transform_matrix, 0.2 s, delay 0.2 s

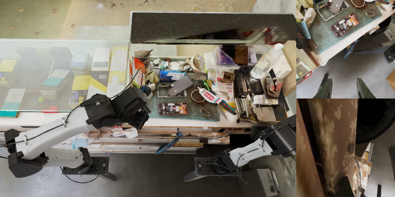R 179 -536 -43, 48 0 -88, -88 1 -48, 0. L 155 43 236, 32 -43 -85, -57 -80 19, 40. Camera -118 25 887, 47 0 -88, 1 -100 1
right matrix: -0.010 -0.877 0.481 0.179 -1.000 0.012 0.000 -0.536 -0.006 -0.480 -0.877 -0.043; gripper: 0.000
left matrix: 0.756 -0.573 0.316 0.155 -0.426 -0.798 -0.426 0.043 0.496 0.187 -0.848 0.236; gripper: 0.040

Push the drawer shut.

right matrix: -0.005 -0.870 0.493 0.182 -1.000 0.005 -0.001 -0.537 -0.002 -0.493 -0.870 -0.038
